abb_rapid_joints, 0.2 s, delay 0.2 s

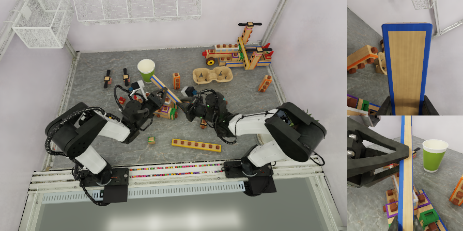R joints 40 81 21 44 -12 -2, 273 -30 141, 59 76 -26, 79 -62 -3, 15. L joints -41 94 22 72 -3 -61, 316 37 173, 79 -62 -1, -29 -39 87, 31. Camera -163 7 844, 47 -1 -88, -6 -100 -2
T_ROB_R: MoveAbsJ [40.0,81.4,21.4,44.4,-11.5,-2.1], vmax, fine, tool0;
T_ROB_R: g_MoveTo 15.4;
T_ROB_L: MoveAbsJ [-41.2,93.7,21.8,72.0,-3.4,-60.5], vmax, fine, tool0;
T_ROB_L: g_MoveTo 31.4;

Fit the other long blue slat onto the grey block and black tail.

T_ROB_R: MoveAbsJ [40.0,81.6,21.4,44.4,-11.5,-2.1], vmax, fine, tool0;
T_ROB_R: g_MoveTo 0.0;
T_ROB_L: MoveAbsJ [-41.4,92.4,20.4,72.1,-3.7,-60.5], vmax, fine, tool0;
T_ROB_L: g_MoveTo 45.5;
